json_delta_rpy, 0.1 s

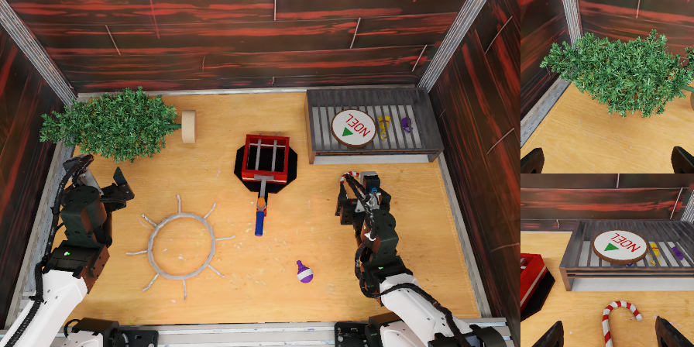R 334 -277 150, 96 -3 -27, -2 -100 4, 71. L 342 328 214, 88 30 -35, 33 -94 1, 91. Camera -20 -46 924, 46 0 -89, -2 -100 -2

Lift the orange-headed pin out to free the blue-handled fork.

{"right": {"position": {"x": -4.0, "y": 24.5, "z": -2.2}, "rotation": {"roll": -0.1, "pitch": 1.7, "yaw": 4.6}, "grip": 0.60}, "left": {"position": {"x": -2.3, "y": -6.4, "z": 4.4}, "rotation": {"roll": -0.4, "pitch": 1.5, "yaw": -1.8}}}
